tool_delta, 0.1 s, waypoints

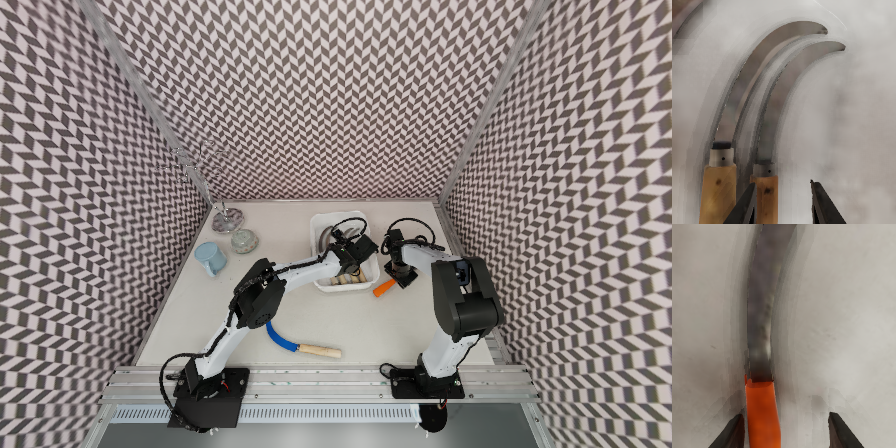R 235 779 359, 21 97 8, 58 -6 -81, 47. L 62 744 450, 12 75 65, 83 -43 35, 33. Camera 798, -1 78 63, 100 1 0

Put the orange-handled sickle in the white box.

R497488506505498500501 L510499486505499503501
